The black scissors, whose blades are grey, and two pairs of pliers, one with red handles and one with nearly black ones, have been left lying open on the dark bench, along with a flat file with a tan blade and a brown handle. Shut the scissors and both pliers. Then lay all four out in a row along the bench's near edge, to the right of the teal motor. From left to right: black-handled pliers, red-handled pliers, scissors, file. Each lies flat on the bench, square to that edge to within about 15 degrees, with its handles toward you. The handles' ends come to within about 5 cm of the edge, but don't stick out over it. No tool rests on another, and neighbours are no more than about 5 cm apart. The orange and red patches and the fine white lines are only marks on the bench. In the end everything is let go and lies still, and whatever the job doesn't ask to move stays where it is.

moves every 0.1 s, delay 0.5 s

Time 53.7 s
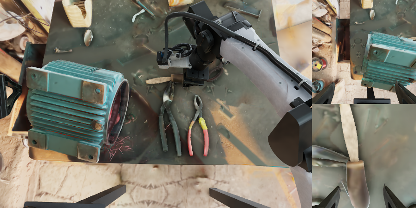C574 R519663320474596500503500600065 L424590285500589546600501498092

hold
hold
hold
R500501499500500500460
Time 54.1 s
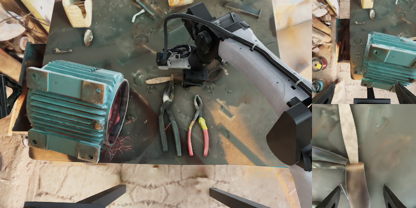C574 R519663321474596500503500600065 L424590285500589546600501498092

R499501499500500500460
R500501499500500500460
R501501499499500500470
R501501499499501500470
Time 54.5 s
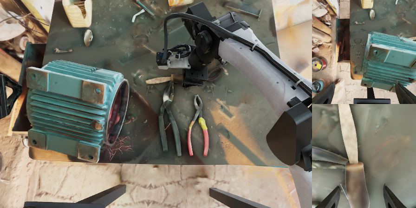C574 R519663321473596501503500600065 L424590285500589546600501498092

R500500499500500500471
R497491503
R496482506
R497470506
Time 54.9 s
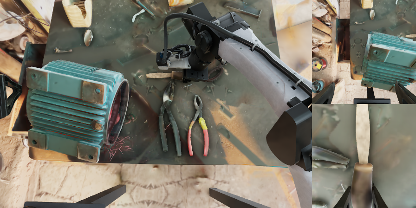C574 R519663321474596500503501600030 L424590285500589546600501498092

R499460503504501502490
R500467501504501502490
R499472503504501503490
R497473506505501503490
R497473506506500503490
